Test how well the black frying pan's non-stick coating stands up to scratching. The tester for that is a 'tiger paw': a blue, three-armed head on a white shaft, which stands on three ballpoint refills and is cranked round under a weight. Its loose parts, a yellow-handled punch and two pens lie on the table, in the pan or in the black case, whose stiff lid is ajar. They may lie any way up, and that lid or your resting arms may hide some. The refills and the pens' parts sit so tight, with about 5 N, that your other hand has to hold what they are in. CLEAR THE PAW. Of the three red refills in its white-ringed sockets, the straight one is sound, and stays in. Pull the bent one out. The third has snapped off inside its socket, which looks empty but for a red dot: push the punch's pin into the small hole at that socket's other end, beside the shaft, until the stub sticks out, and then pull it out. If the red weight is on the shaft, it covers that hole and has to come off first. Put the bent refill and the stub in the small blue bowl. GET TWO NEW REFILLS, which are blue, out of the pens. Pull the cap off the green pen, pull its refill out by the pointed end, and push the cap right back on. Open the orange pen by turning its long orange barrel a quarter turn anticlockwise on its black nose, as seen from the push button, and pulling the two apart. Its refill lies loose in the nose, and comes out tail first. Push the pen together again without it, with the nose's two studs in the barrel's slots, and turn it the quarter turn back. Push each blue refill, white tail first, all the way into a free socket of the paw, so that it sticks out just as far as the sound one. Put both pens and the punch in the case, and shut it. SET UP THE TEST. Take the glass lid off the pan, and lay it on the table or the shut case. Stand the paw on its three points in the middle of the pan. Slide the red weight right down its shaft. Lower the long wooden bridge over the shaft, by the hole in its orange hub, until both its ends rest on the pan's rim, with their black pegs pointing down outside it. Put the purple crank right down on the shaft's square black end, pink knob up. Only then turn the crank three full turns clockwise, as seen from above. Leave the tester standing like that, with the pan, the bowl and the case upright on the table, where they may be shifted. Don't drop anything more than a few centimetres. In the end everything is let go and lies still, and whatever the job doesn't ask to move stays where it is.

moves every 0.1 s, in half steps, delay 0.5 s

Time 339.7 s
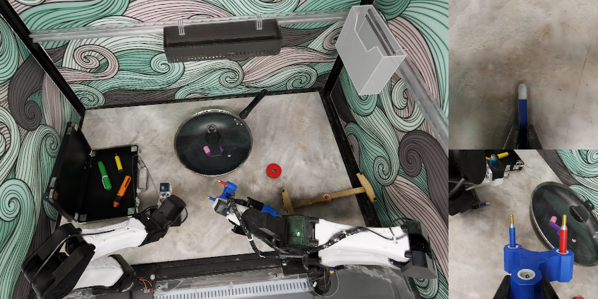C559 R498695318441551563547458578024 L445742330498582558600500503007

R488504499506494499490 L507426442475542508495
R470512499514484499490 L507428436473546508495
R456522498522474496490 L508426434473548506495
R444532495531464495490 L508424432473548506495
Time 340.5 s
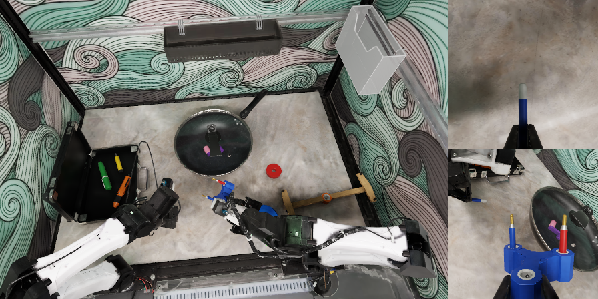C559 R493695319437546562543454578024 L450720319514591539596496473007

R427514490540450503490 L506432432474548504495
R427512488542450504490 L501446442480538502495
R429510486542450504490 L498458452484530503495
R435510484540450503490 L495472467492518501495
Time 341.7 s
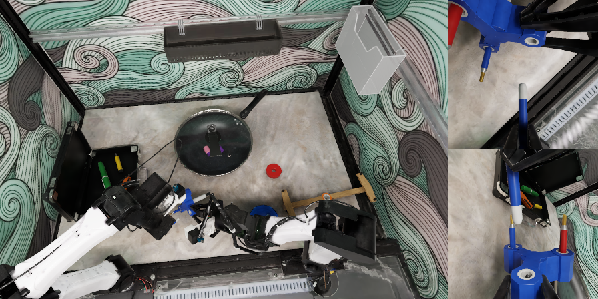C559 R467711317413531538498420560024 L453702303522597506577486438007

R497494494504492502490 L513502515
R499496494502492502490 L516500519
R498498496502494502490 L515496517506500497495
L511494515506500497495
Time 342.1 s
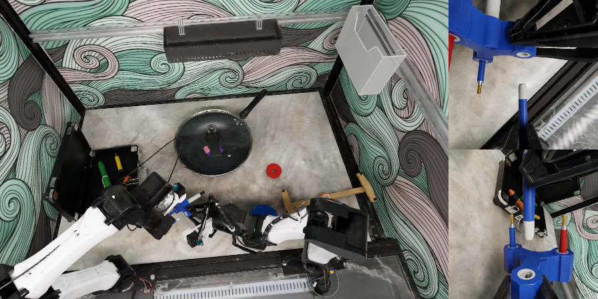C559 R465710317411528535496417556024 L454701303522597505576486437007

L507492511506500497495
R502506498 L507492509506500497495
R504506500 L505492508506500497495
R504508500 L505492508506500497495
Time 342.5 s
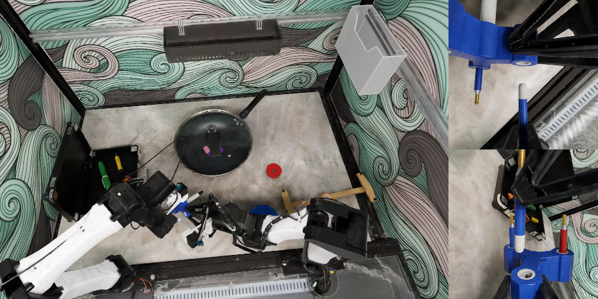C559 R464709316409526533496416555024 L455702304521598504576486437007

R504508500 L503492508
R504508500 L501494506
R504506500 L500496504
R504506500
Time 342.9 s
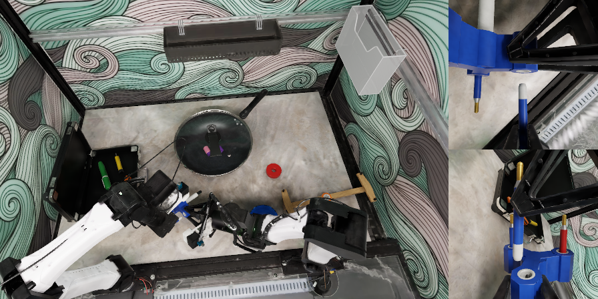C559 R464708316409525532496416554024 L455702304522597505576486437007

R504506500
R504504500
hold
hold
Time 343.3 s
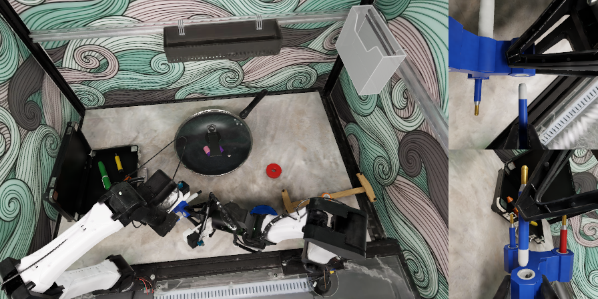C559 R464708316409525532496416554024 L456702305523597506576486436007

hold
hold
L500502502
L502502504
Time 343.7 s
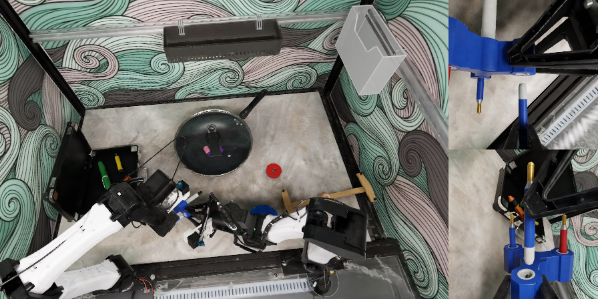C559 R464709316409526532495416555024 L456701305523597507576486436007

L503504506
L505506508
L505506508
L505506506
L503508506
L503508506
L503508506
L505508506
L505508506
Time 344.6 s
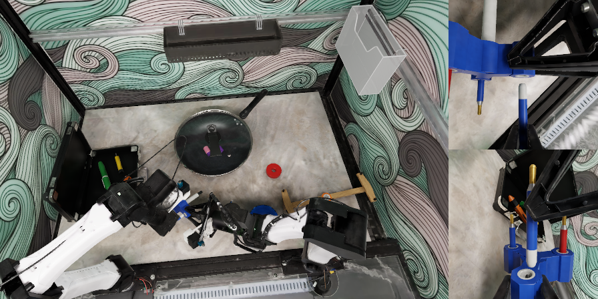C559 R464709316409526532495416555024 L457701306524597507576486436007

L507508509
L507508509
L507508509
L505506506
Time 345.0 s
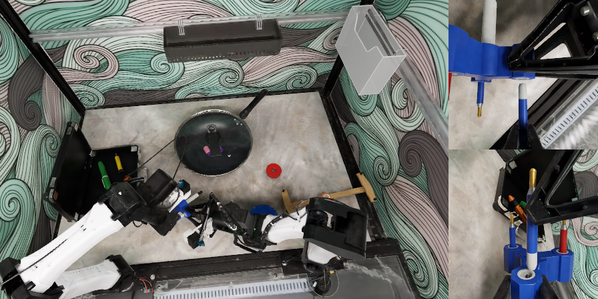C559 R464709316409526532495416555024 L457702306524597507575486436007

L503504506
L504504504
L504504504
L502506504
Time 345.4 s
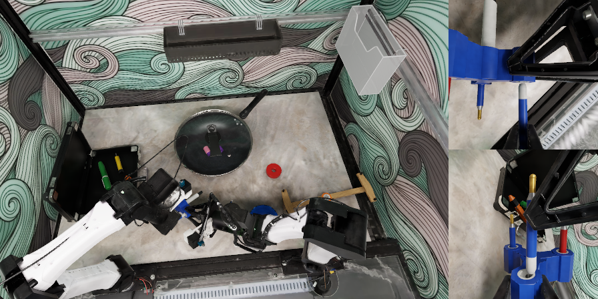C559 R465709316409526532495416555024 L458702307524597507576486436007

L502504504
R498498498 L502502502
R498496500
R498496500
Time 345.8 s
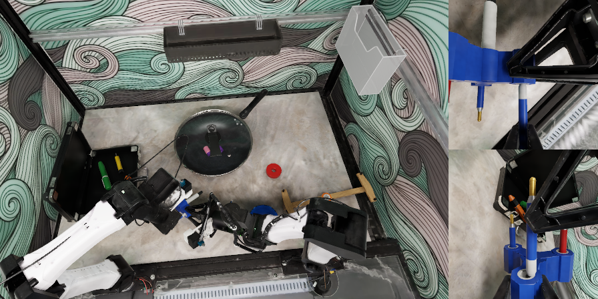C559 R465709316409526532495417555024 L458702307524597507576486436007

R496494500
R496494500
R498496500
R498494500
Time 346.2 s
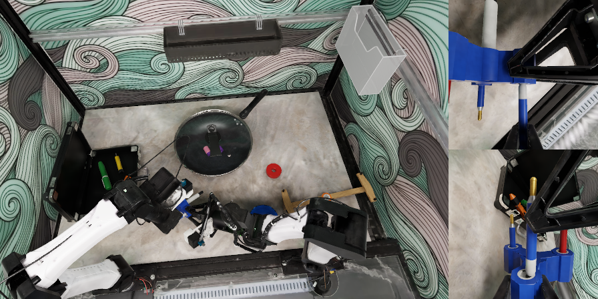C559 R465710316409527532495417555024 L458703307523597506576486436007

R498496500
R498496500
R498496500
R498496500
R498496500
R498496500
R498496500
R498496500
R498496498
R498496498
hold
R500508500 L496502498
R502510500 L496502496
R502508500 L496502496
R500508500 L496502496
R500508498 L498502500498502502495
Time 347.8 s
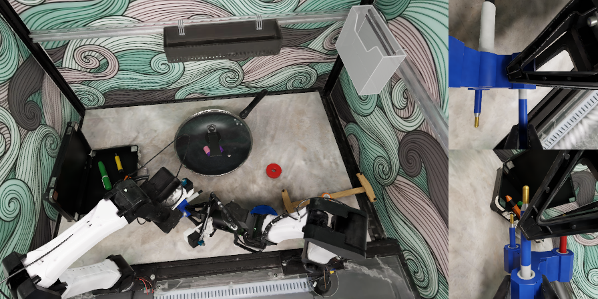C559 R465708317409524533497416554024 L459703308524597507576486436007

R500508500 L498502502498504500495
R502508500 L502502504500506500495
R498500496500498500490 L507500511502506498495
R493494491500496502490 L513500517504506496495
R485478483501492508490 L524500530506504495495
R482466478503488512490 L531498539509502491495
R478460476503488514490 L533496539511502489495
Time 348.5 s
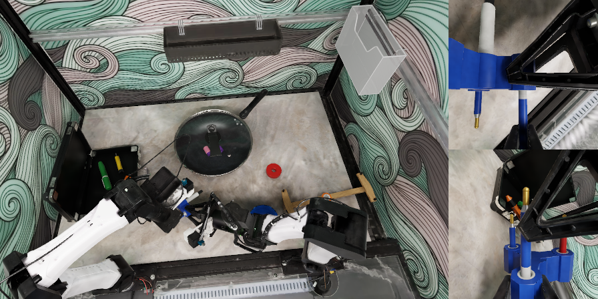C559 R465709317409525532496416554024 L459703308524597507575486435007

R474450470504484518490 L536492545515502487495
R469440465506482523490 L542490550517502483495
R467434463506480525490 L546490554519500484495
R463428459506478527490 L547488556522500482495
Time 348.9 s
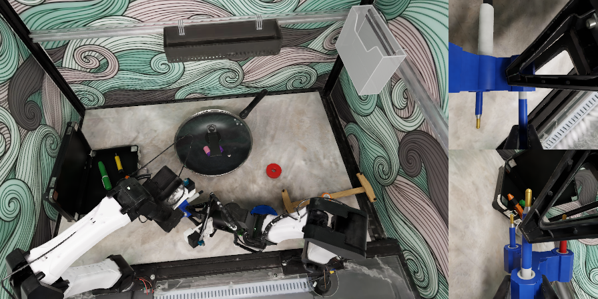C559 R465710317409527533495417555024 L459704308522597505574486434007

R464428457506478529490 L546486554522500482495
R462424455508476529490 L544484552522500482495
R462424453508476529490 L544484552520500482495
R464426455508476529490 L542486552519500484495
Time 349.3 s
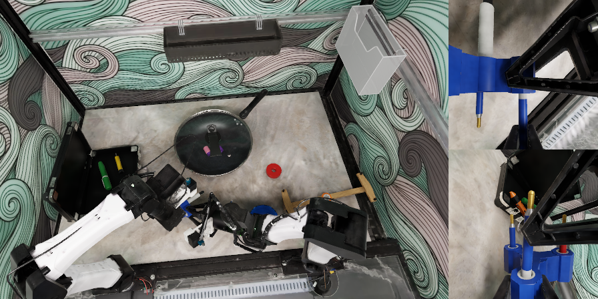C559 R465710317410528533495417555024 L460705309522597504574486434007

R464426455508476529490 L542486552519500484495
R464426455508476529490 L542484550522500482495
R464424455508476529490 L542482550522500482495
R464424455508476529490 L542482550522500482495
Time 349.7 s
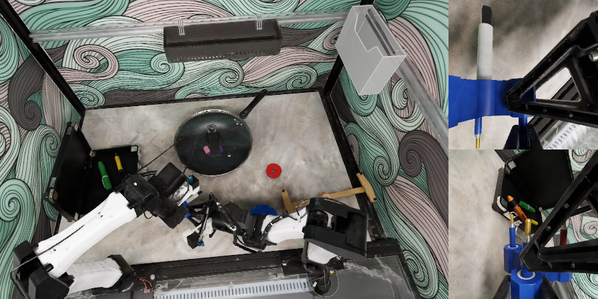C559 R464709316409526532496416555024 L462705311524597506574486434007

R464424455508476529490 L542482550522500482495
R464424455508476529490 L542482550522500482495
R464424455508476529490 L542482550522500482495
R464424455508476529490 L542482550522500482495
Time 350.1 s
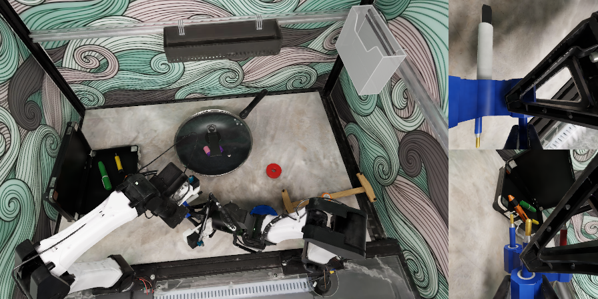C559 R464709316409526532496417555024 L462706311522597505574486434007

R462420453508474529490 L544482552522500482495
R460418450507474531490 L544480554524500480495
R458414446509472533490 L545480556524500480495
R457408444509470533490 L549478558526500478495
R455408444509470535490 L549478558526500478495
R455404442509468535490 L551478561526500478495
R453402440509468537490 L551478563526500476495
R453402438509468537490 L553478561526500476495
R453402440509468537490 L553478561526500476495
R455402440509468535490 L553476561526500476495
R455402440509468535490 L553476561526500476495
R455402438509468537490 L553476561526500476495
R455402438509468537490 L553476561526500476495
R455402438509468535490 L553478561526500476495
R455402440509468535490 L553476561526500476495
R460414446507472533490 L548480554524500478495
R464424453508476529490 L542482548522500482495
R475450466504482518490 L529488535515500487519
R486474481503490510490 L516492519509500493519
R489482485503492508490 L513494515506500495514
R496496496502498502490 L504498502500500498500
R502506502500502498490 L498500496498502502500
R502506502 L498502496
R500504500 L498500496
R500504500 L494486496
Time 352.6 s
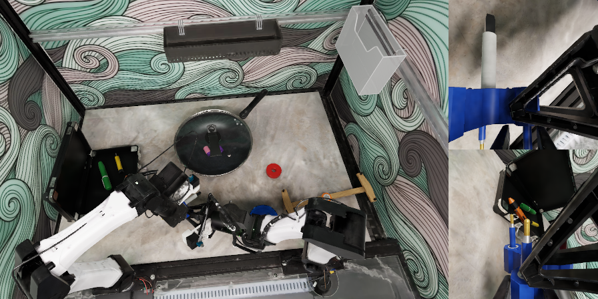C559 R463709315408526531495417555024 L462706312522597507574488434024

R500504500 L490472495
R500504500 L482446494498500502500
R500504500 L470430493
R500504500 L471444491498500504500
L452456496499496506500
L434464500499492508500
L427460506503490506500
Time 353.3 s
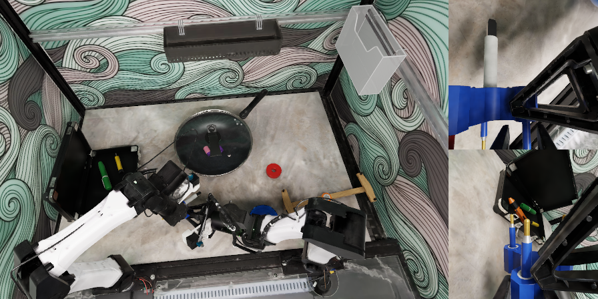C559 R463709315408526531495417555024 L462701313523597508574488434024

R502504502 L425456512510490505540
R502504502 L422462515512490505540
R502504502 L424468518510490505524
R510506501507498493490 L428470518509490507500
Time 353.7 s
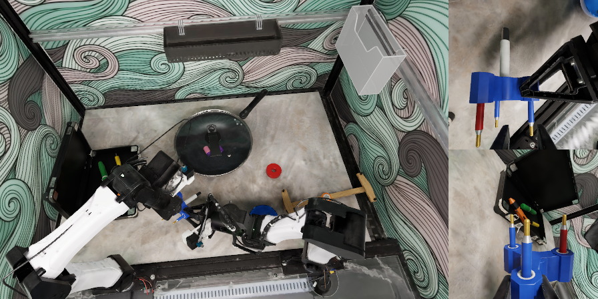C559 R463709315408526531495417555024 L456692316522597510578489438024

R518510500513498487490 L432468518512492505500
R528512498520496480490 L426464522514492505500
R538510497524494476490 L422462523516490505500
R543508496526494474490 L424464524516490505500
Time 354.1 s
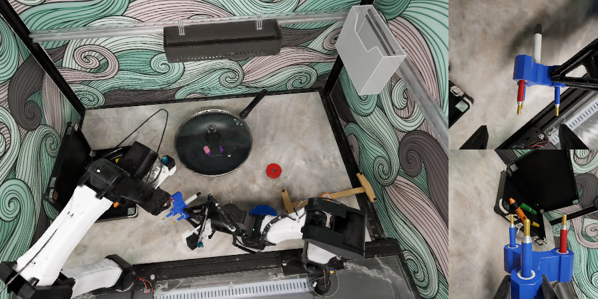C559 R463709315409526531495417555024 L444686320520597517584493446065

R544514498526494472490 L426470524515492507500
R544522498527494470490 L424474526513490507500
R548528498527494468490 L423474528516490505500
R538524499520494474490 L446480521512496505500
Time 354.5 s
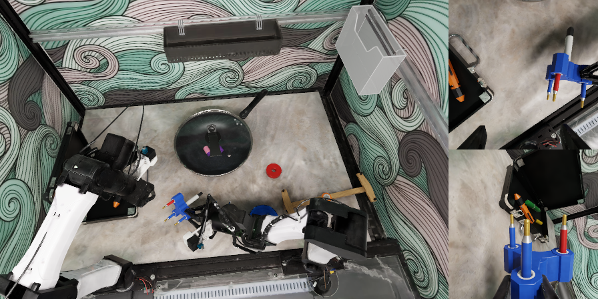C559 R466711315410531531488414550024 L434682325516596524588497453065

R538522499520494474490 L447484528512496505500
R538522499522494474490 L443484535514494503500
R544520498525494470490 L428480544516488503500
R538516499520496476490 L449484536516494501500
